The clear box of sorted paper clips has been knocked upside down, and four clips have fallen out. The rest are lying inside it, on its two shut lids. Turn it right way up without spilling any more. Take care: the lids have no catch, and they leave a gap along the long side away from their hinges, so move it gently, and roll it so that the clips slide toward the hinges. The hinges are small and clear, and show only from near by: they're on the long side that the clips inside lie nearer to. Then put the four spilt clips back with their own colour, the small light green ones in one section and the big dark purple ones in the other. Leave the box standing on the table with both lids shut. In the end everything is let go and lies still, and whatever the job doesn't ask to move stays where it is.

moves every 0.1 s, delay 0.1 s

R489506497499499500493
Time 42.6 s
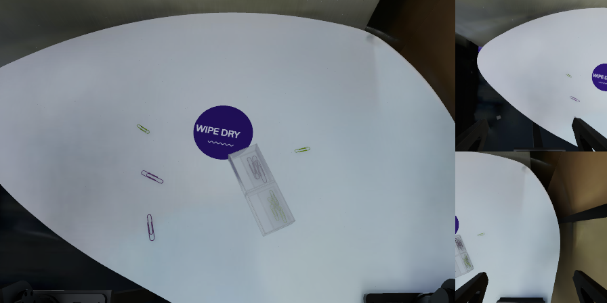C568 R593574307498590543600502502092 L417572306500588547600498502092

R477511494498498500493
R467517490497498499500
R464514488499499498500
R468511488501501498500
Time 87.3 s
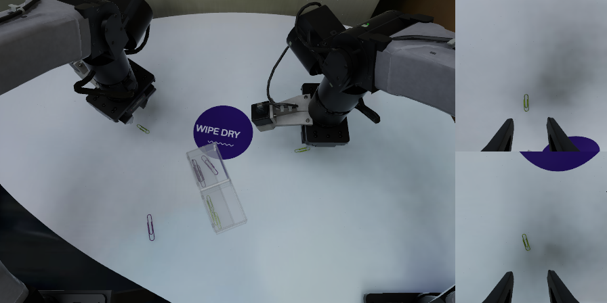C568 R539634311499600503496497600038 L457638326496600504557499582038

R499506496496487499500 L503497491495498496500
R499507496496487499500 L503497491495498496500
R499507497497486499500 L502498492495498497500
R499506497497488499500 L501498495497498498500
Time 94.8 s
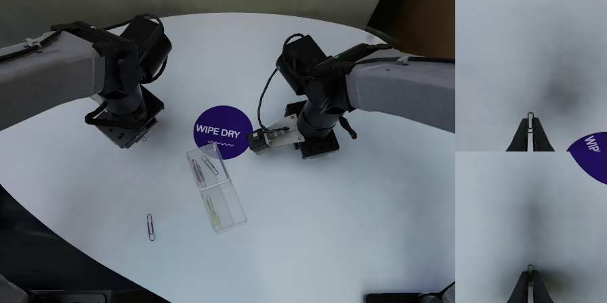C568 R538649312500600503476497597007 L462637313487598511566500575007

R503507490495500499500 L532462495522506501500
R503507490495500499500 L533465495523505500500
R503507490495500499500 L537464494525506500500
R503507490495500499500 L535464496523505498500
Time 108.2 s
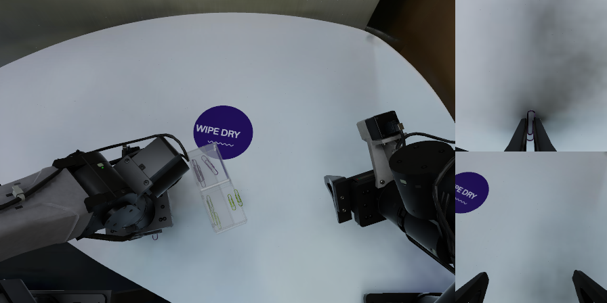C568 R553623292482576562595498530091 L469648275503600502597497523009

R503503493497494502500 L493507495498500504500
R503503493497494502500 L493507495498500504500
R504503493497494502500 L493507495498500504500
R500502493498494502500 L493507495497500504500
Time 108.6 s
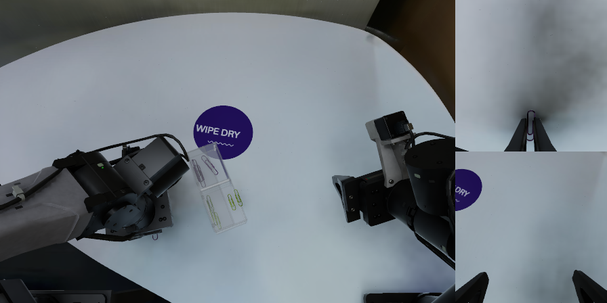C568 R556624292482577562595498530091 L469648275503600502597497523009

R497501492498494502500 L493507495497500504500
R494500492498494502500 L493507495498500504500
R494499493498494502500 L493507495498500504500
R495499493498495502500 L493507495498500504500
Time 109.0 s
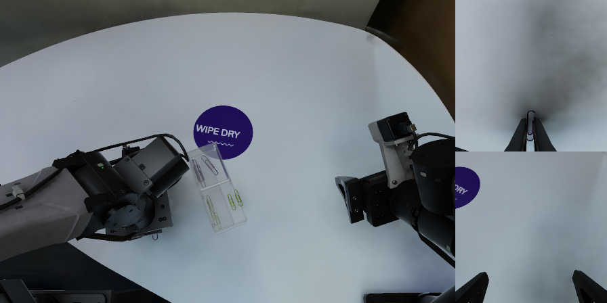C568 R557624292482577561595498531091 L469648275503600502597497523009

R495499493498495503500 L493507495497500504500
R496499495498496502500 L493507495497500504500
R497500497499497502500 L493507495498500504500
R498500498 L493507495498500504500
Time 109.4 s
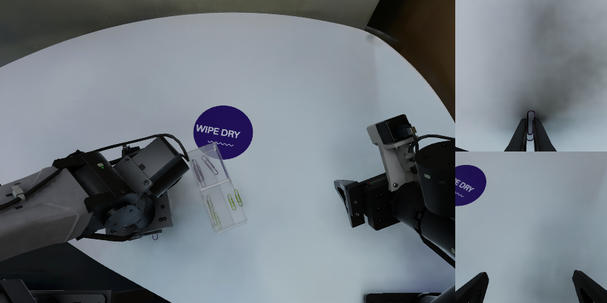C568 R556624291478577559594500535091 L469648275503600502597497523009

L493507495498500504500
L493507495498500504500
L493507495498500504500
L493507495498500504500
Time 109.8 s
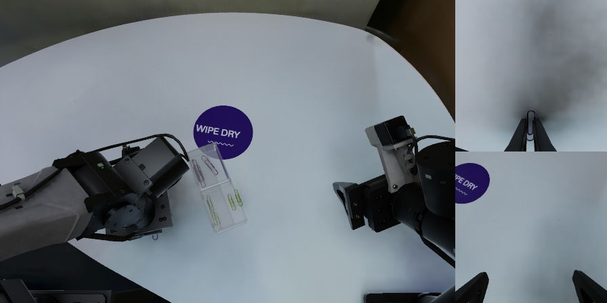C568 R555624290477578559593501536091 L469648275503600502597497523009

L493507495497500504500
L493494495498500504500
L493482495498500504500
L495469497505499507500
L498456501513498509500
L509448512521498509500
L512448520525496509500
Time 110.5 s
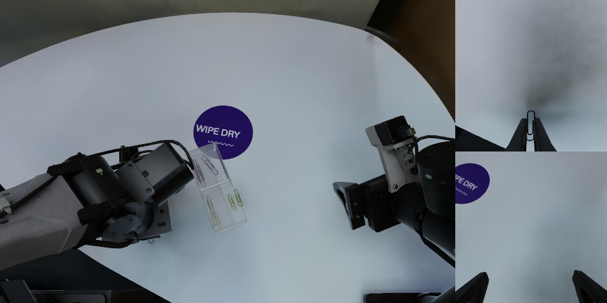C568 R555624290477577559593501536091 L470641274497599510598501521009

L514454526526494511500
L515459529526493511500
L518465533527493512500
L520470535527493512500
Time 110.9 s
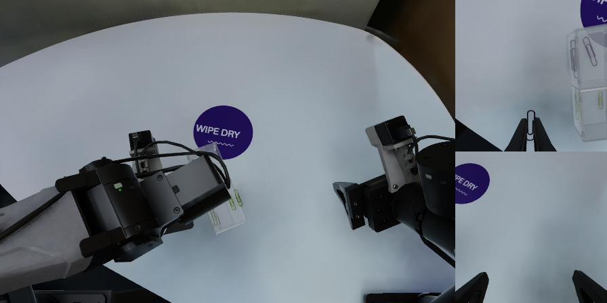C568 R555624290477577559593501536091 L478630281489594533597503524009

L512477527521494509500
L514478529522495508500
L518477531524496508500
L517480526519497507500
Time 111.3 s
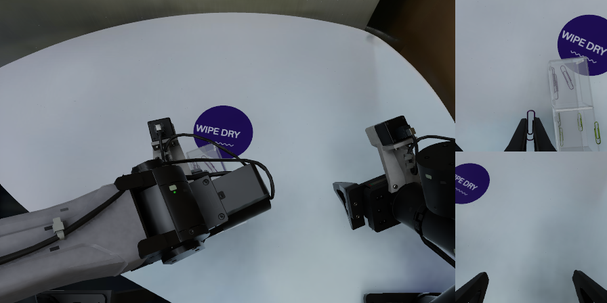C568 R555624290477577559593501536091 L483627289480584550596506528009

L521482527514496503500
L521483528509495500500
L520484526507496500500
L515491523505496500500
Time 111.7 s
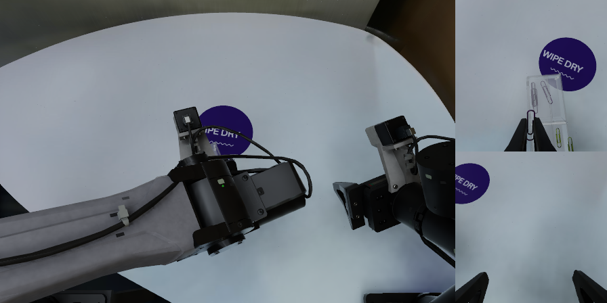C568 R555624290477577559593501536091 L491625294479579557595504530009

L511495521504496501500
L511497520504496500500
L512497519504497499500
L510495517504497499500
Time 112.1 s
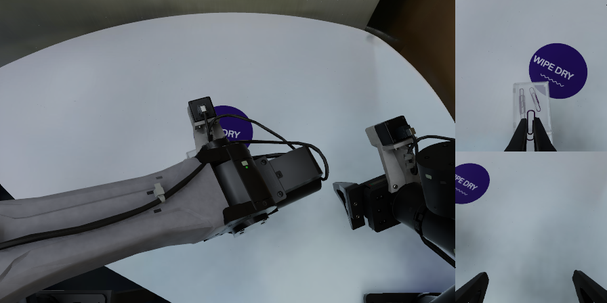C568 R555624290477577559593501536091 L494627298476579557594505533009

L510495515505497498500
L509497513505498498500
L507499512505498498500
L507500512505498498500
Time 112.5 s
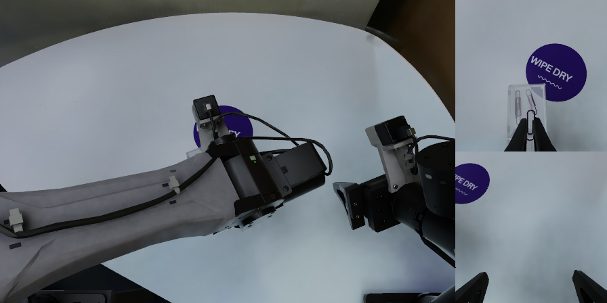C568 R555624290477577559593501536091 L496628300476579557594504534009

L505501511504497498500
L504500510504497499500
L503498510504498499500
L502496509504498499500
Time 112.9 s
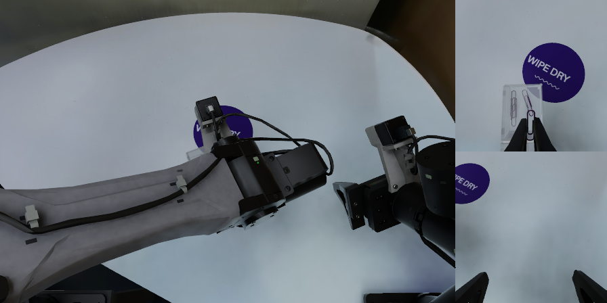C568 R555624290477577559593501536091 L497630300477579557594503535009

L502495509504498499500
L501495509504498500500
L500495508504498500500
L501495508503499500500
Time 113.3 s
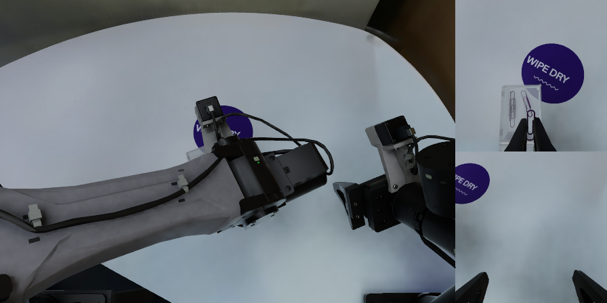C568 R555624290477577559593501536091 L497630301476578558594502535009

L502495506
L503496504
L504497502
L502498501
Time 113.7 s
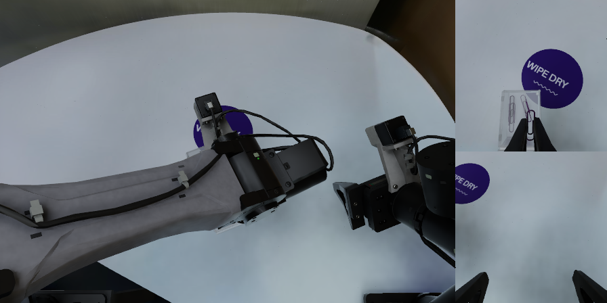C568 R555624290477577559593501536091 L497629303476577559593501536009

hold
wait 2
L499505500
L499510501
L498513501
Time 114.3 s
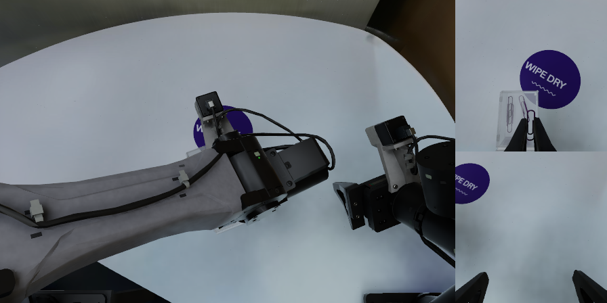C568 R555624290477577559593501536091 L497629303477577560593500536009

L496517500
L494518498
L494518497
L494517497
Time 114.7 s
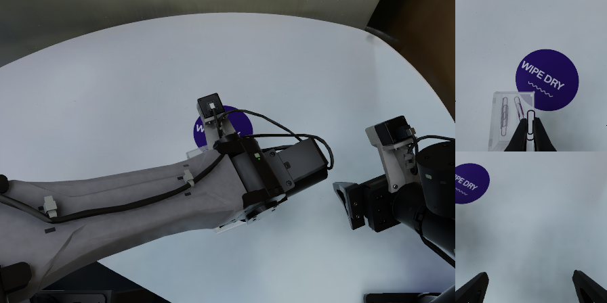C568 R555624290477577559593501536091 L498631304478577560593498537009

L494516497
L493516497
L493516497
L493514497
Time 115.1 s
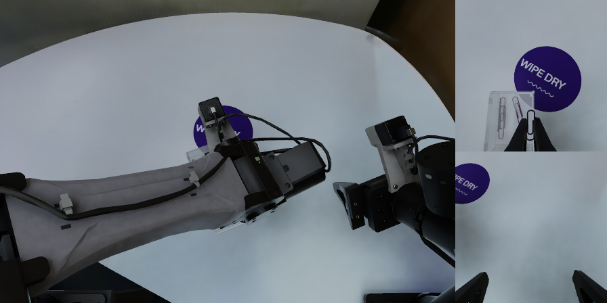C568 R555624290477577559593501536091 L498634304478577560593498537009

L493511497498500503500
L492510496498500503520
L492510496498500503520
L493509496498500502512
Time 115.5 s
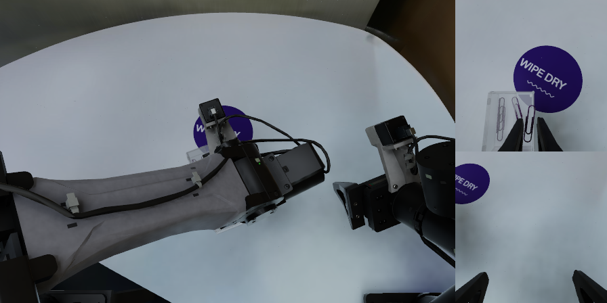C568 R555624290477577559593501536091 L499635304478576561593498537022

L492509496498500502500
L494507496
L496504498
L499493499
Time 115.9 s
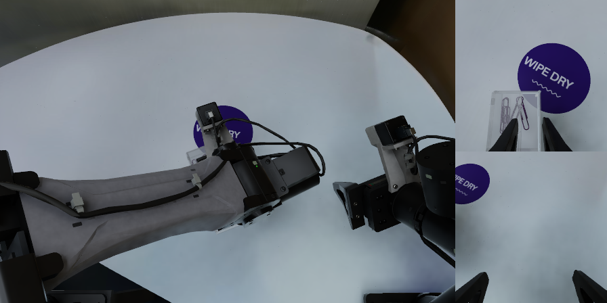C568 R555624290477577559593501536091 L497637303476576560593500537028

L499484499
L488471498
L477459497
L466454497
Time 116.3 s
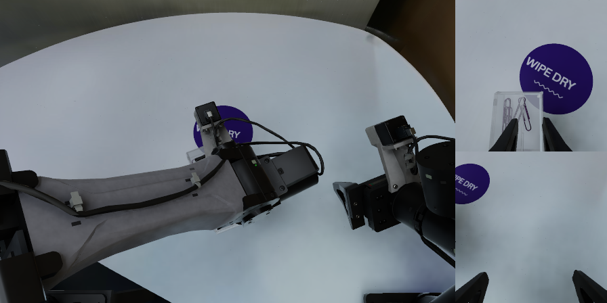C568 R555624290477577559593501536091 L495634304475576560593500538028

L457457495
L453467493498503502500
L454476492497504503540
L459480492497504503540
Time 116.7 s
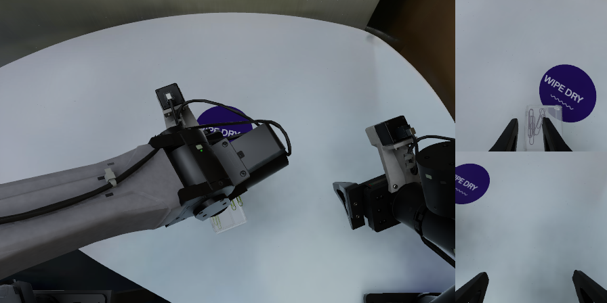C568 R555624290477577559593501536091 L483624304476576561592498539038

L466483493497504502540
L473485493498504501525
L480488493498504501515
L484491494498504500500
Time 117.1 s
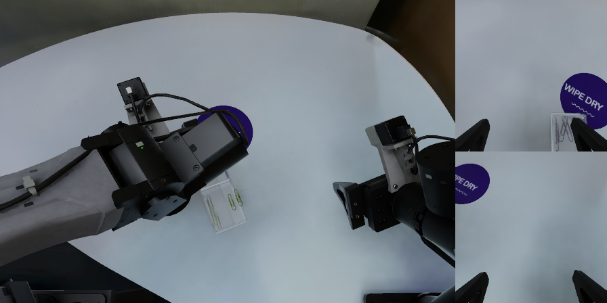C568 R555624290477577559593501536091 L471621303474576560592501538091

L487493495498504499500
L488494495498503499500
L491494496499503498500
L494493497500503497500
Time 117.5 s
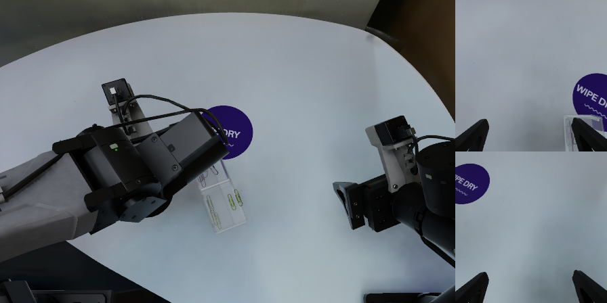C568 R555624290477577559593501536091 L467621303473576559593504538091

L494494497500503497500
L495493498501503496500
L498492499501503496500
L501492500501502496500
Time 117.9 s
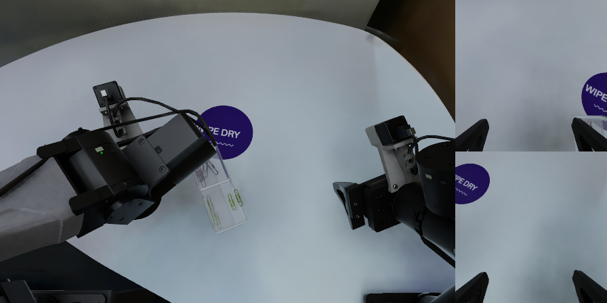C568 R555624290477577559593501536091 L463622302472577558593505537091

L504491501501502495500
L505492500501502495500
L505492500501502495500
L505491500502502495500
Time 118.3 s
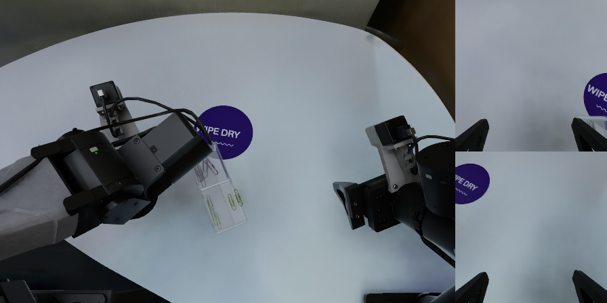C568 R555624290477577559593501536091 L463622302473577558593505537091

L505492500502502496500
L503495500501501498500
L502499500
hold
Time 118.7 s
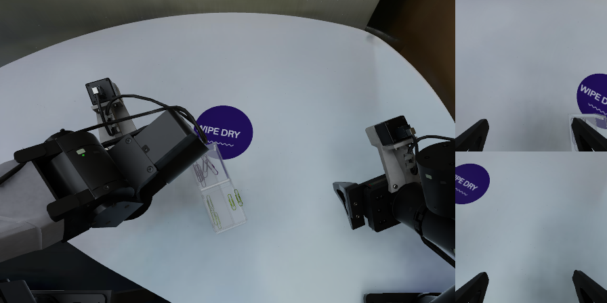C568 R555624290477577559593501536091 L464620302476577559593501536091

hold
R489505501496500498495 L493499500
R478510502493500497495 L484498500
R467514503489501496494 L473497500
